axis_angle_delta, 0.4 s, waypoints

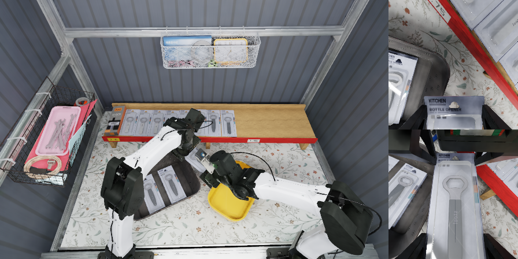R 308 -3 136, 63 40 -66, 69 -68 25, 67. L 393 83 141, 34 0 -94, 68 -69 25, 67. Camera -107 54 902, 62 -1 -78, -2 -100 -1

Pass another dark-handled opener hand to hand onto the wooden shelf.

right position: 0.0 0.0 -0.1; rotation: -0.33 0.61 0.72 0.1; gripper: 5.4
left position: 0.0 0.0 0.0; rotation: -0.53 -0.31 0.79 0.1; gripper: 8.4
